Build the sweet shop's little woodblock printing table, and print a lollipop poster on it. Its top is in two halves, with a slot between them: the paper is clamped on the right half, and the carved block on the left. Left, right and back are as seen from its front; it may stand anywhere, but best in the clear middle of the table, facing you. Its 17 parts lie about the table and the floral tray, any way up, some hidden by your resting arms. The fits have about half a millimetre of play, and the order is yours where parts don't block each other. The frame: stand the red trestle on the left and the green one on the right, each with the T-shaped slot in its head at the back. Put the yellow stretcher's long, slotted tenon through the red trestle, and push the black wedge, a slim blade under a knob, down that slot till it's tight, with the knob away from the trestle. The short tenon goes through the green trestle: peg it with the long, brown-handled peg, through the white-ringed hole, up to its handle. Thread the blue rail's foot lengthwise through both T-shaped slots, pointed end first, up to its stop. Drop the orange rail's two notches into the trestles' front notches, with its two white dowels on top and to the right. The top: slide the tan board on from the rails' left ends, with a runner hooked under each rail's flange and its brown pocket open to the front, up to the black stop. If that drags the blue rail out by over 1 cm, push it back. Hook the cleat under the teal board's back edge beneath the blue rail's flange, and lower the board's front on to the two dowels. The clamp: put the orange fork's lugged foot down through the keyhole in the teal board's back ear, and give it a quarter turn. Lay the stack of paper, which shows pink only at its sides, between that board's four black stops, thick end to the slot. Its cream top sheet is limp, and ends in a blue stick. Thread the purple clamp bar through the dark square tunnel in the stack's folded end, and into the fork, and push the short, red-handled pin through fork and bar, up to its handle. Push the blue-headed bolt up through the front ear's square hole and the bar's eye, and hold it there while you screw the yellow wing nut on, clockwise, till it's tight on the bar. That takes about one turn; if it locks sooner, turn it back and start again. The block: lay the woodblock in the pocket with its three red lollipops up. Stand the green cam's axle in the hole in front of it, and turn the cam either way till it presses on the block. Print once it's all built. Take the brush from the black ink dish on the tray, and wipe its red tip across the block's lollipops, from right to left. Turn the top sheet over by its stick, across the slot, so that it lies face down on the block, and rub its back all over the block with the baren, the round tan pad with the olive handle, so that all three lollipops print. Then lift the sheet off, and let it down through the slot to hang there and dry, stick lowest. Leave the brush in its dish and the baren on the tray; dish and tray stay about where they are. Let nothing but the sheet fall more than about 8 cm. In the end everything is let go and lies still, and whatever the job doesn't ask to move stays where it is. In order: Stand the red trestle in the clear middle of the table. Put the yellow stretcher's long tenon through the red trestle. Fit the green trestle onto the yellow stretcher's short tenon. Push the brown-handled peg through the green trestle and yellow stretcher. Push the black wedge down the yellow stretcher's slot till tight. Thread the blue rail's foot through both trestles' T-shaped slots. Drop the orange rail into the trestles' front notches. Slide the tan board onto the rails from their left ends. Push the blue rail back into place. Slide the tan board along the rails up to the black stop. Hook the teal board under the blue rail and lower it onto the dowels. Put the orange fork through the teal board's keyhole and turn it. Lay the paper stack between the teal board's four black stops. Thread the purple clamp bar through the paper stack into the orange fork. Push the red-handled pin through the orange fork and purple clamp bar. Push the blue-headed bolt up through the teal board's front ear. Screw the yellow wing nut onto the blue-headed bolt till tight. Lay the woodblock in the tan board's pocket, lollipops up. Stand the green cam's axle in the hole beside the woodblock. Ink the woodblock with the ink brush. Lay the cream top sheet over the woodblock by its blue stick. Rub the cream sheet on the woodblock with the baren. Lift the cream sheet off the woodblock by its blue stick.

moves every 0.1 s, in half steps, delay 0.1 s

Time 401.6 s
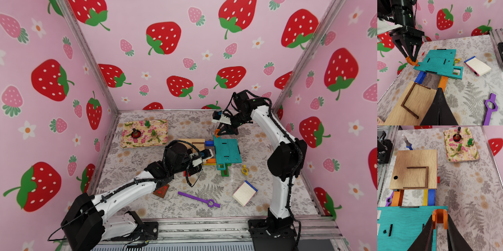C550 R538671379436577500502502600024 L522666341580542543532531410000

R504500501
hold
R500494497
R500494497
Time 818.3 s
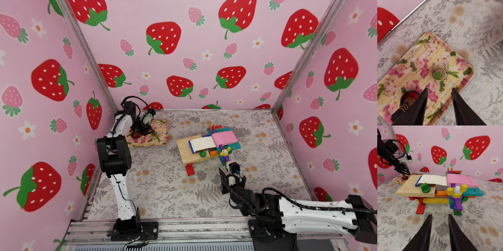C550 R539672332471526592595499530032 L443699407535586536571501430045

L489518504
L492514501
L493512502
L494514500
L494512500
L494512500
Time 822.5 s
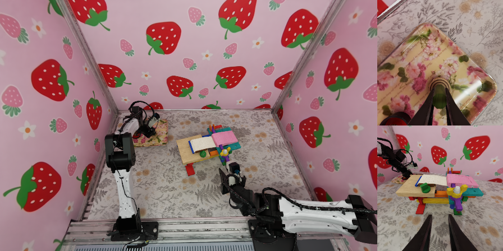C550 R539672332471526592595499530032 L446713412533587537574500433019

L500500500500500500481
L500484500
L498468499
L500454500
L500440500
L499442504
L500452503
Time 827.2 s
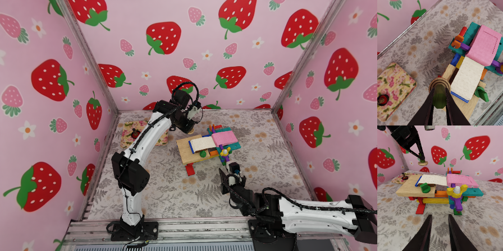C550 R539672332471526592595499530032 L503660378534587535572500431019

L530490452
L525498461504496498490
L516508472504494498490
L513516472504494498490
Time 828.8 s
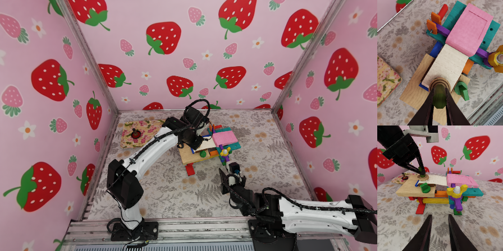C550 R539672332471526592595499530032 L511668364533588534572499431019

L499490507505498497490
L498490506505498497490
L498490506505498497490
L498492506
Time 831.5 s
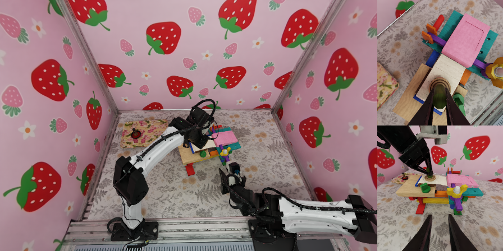C550 R539672332471526592595499530032 L518670367534587536573499432019

L505530497494502508490
L506530492494504508490
L506530490494502508490
L504530485494502508490
L505530481494502508490
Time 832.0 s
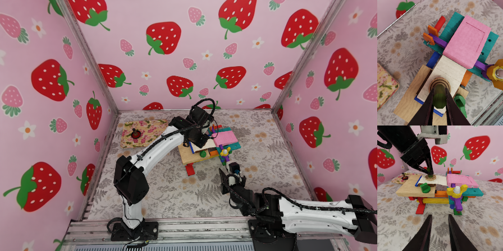C550 R539672332471526592595499530032 L518670367534587536573500432019

L507530477492502506490
L508530472492502506490
L509530468491504505490
L509530468489504507490
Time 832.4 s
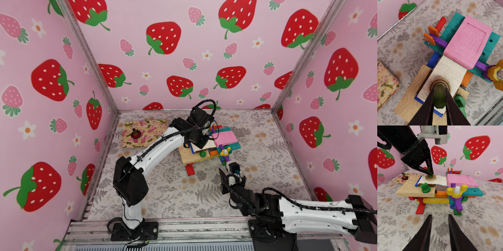C550 R539672332471526592595499530032 L518670367533586539574502433019

L506530471488504505490
L503530474486504507490
L502530476486504507490
L502530476488504508490
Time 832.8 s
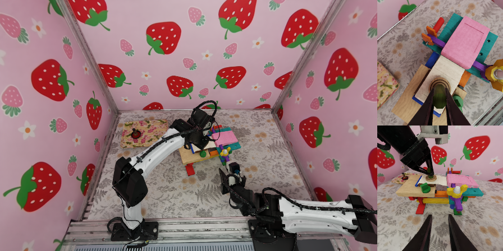C550 R539672332471526592595499530032 L519670366533586539574502433019

L502530476488504508490
L501530477488504508490
L498528480489504507490
L497528485489504507490
L496526486491502505490
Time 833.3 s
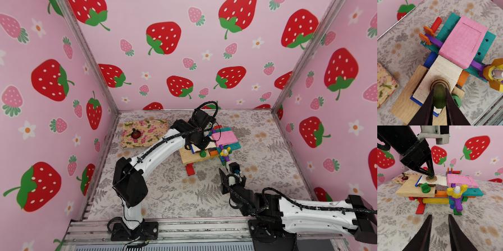C550 R539672332471526592595499530032 L519670365534586539574502432019

L496526486491502505490
L496524486491502505490
L496524486491502505490
L496524486491502505490
L496524486491502505490
L496524486491502505490
L496524486491502505490
L496524486491502505490
L496524486491502505490
L496524486491502505490
L497524482492502504490
L499524476492502504490
L501524477492502504490
L500524479491504505490
L495524491491504505490
L489524504491502505490
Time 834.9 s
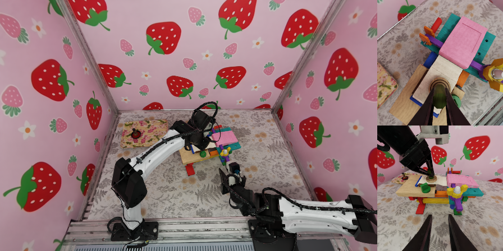C550 R539672332471526592595499530032 L519670365534585539574502433019

L486524514491502505490
L482524524491502505490
L479524534491502505490
L478524542493502505490
L479524540498500506490
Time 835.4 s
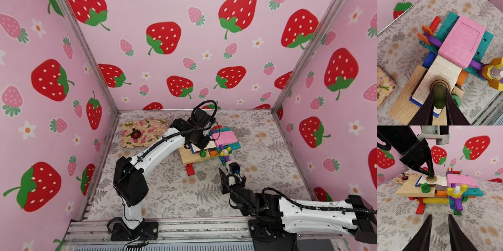C550 R539672332471526592595499530032 L519670366536587534572497430019

L481524539499498507490
L481524526504496508490
L483524517504494508490
L481524507504494508490
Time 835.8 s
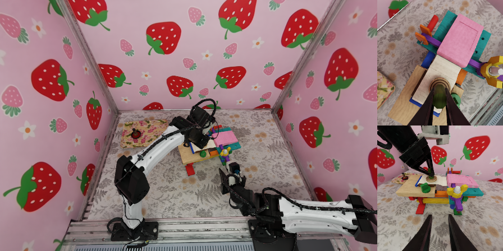C550 R539672332471526592595499530032 L519670366538587532570496429019

L482524500504494508490
L477524493502492510490
L478524486501492511490
L476524479498492512490
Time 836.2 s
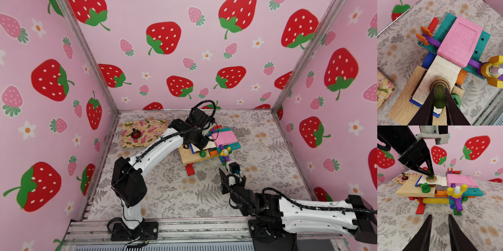C550 R539672332471526592595499530032 L519670365538585536571499429019

L476524469494494510490
L475524471491496511490
L475526474490496512490
L471526488490496512490
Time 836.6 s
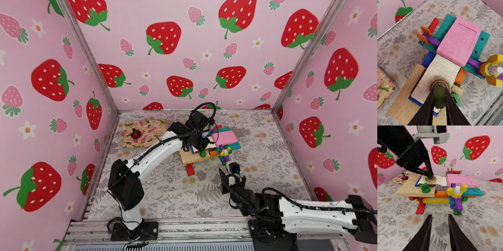C550 R539672332471526592595499530032 L519670364538584539572500430019

L466526500490496512490
L462526507490496512490
L459526515490496512490
L463526510490498512490
L460526516491496514490
L458526519491496514490
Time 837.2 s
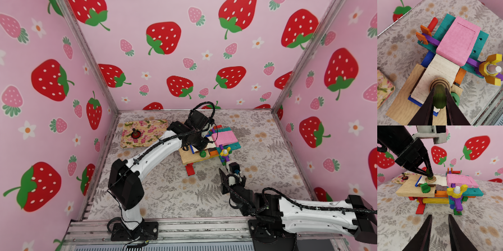C550 R539672332471526592595499530032 L519670364540584536571497429019

L455526525493494515490
L453524528496494515490
L450526534497492516490
L449526538497490516490
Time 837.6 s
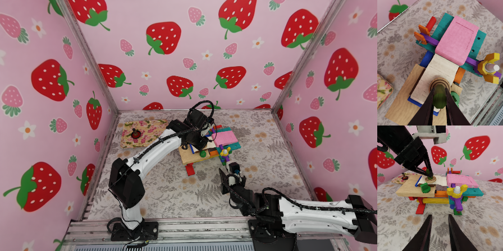C550 R539672332471526592595499530032 L519670364542585533569494428019

L449526538499490517490
L449526538501488517490
L448526537503488518490
L449526538503486518490
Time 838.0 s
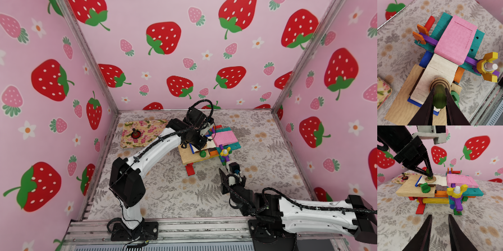C550 R539672332471526592595499530032 L519670364543585531568493427019

L449526538503486518490
L449526538503486518490
L452524535503486518490
L456524531503488518490
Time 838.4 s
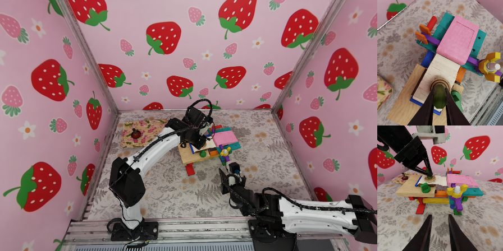C550 R539672332471526592595499530032 L518670365542585531568493427019

L457524529503488518490
L457526529503488518490
L457524529501488517490
L457526529501488517490
L457524529501486517490
L457524529501486517490
L457524529501486517490
L457524529501486517490
L457524529503486518490
L500500500500500500490
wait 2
L496502505
L497492503
L497482503
L497474503
L496466502
L497466503
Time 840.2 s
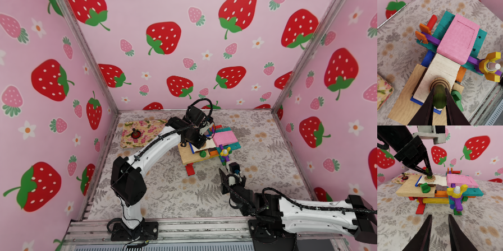C550 R539672332471526592595499530032 L518669365541587529568492427019

L499468507505498497490
L504468511509498495490
L504468514511498493490
L504468514511498493490
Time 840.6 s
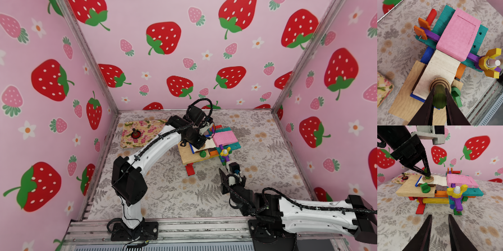C550 R539672332471526592595499530032 L517669364539588527568492427019

L504468514511498493490
L504468514511500493490
L505470512511500493490
L507472514511500493490
L508472515511500493490
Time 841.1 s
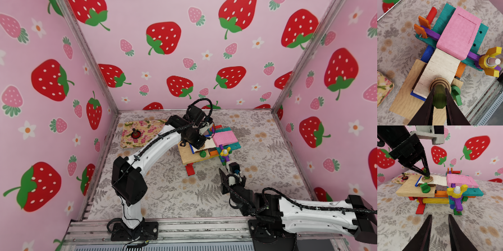C550 R539672332471526592595499530032 L516669363538588527568493427019

L508472512509500492490
L507478511508500494490
L506486508507500495490
L503488505505500497490
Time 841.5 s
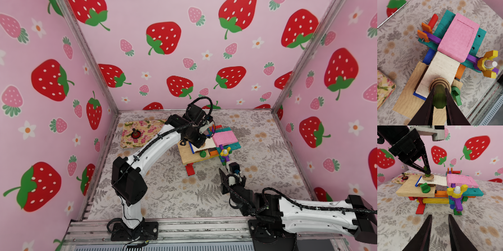C550 R539672332471526592595499530032 L517667365540587529568493427019

L503490503
L502492501
L500492500
L500494497
